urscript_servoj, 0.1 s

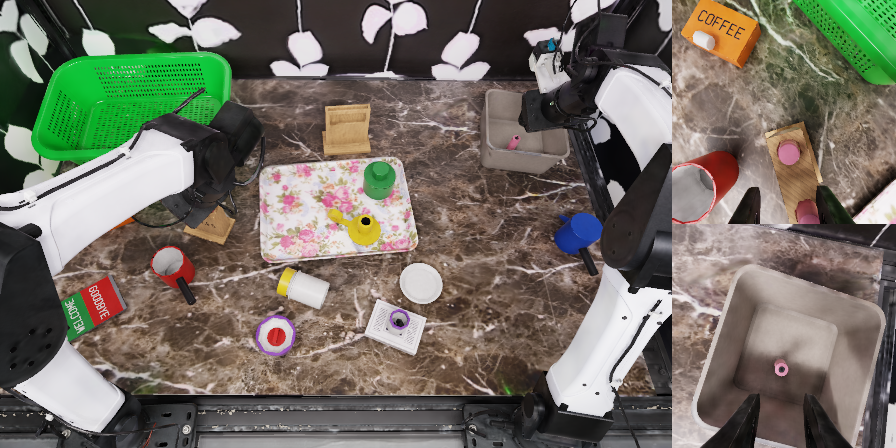R joints -9 122 105 -44 -4 -17, 524 -382 123, 48 -1 -88, 11 -99 8, 31. L joints -29 102 77 -59 -31 -79, 347 233 113, 27 43 -86, 83 -56 -2, 39. Camera -3 -2 719, 45 -1 -89, 0 -100 1
servoj([-0.1609, 2.1364, 1.8256, -0.7679, -0.0655, -0.2907]) # right
rq_move(170) # right
servoj([-0.4998, 1.7855, 1.3379, -1.0354, -0.5490, -1.3866]) # left
rq_move(149) # left

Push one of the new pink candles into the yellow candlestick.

rq_move(167) # right
servoj([-0.4938, 1.7483, 1.3394, -1.0303, -0.5943, -1.3730]) # left
rq_move(147) # left
